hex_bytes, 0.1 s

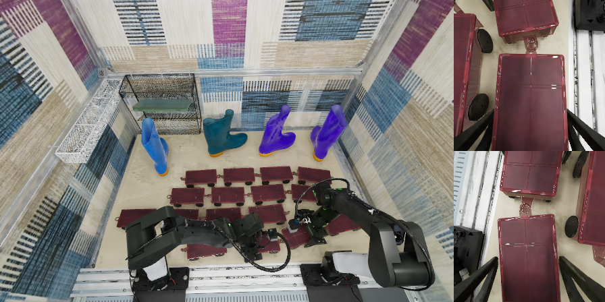R 282 838 256, -42 89 -20, -24 10 97, 92. L 108 855 224, 54 84 5, 9 0 -100, 92. Camera 879, -1 78 63, 100 2 0

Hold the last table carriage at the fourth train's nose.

8008008008008008000008088007EF7FC809802000
